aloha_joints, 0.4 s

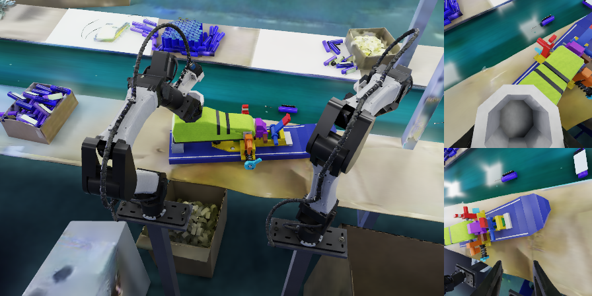R joints -29 82 73 -71 -35 -19, 282 -268 190, 41 43 -80, -1 -88 -48, 38. L joints -2 52 50 -48 16 23, 253 163 194, 60 -30 -74, -50 -86 -6, 67. Camera -579 -89 970, 66 12 -74, 19 -98 0
[-0.042, 0.904, 0.872, -0.840, 0.278, 0.402, 0.72, -0.512, 1.425, 1.267, -1.242, -0.614, -0.340, 0.41]

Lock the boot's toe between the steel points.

[-0.179, 0.962, 0.988, -0.925, 0.120, 0.352, 0.28, -0.512, 1.425, 1.267, -1.242, -0.614, -0.339, 0.41]
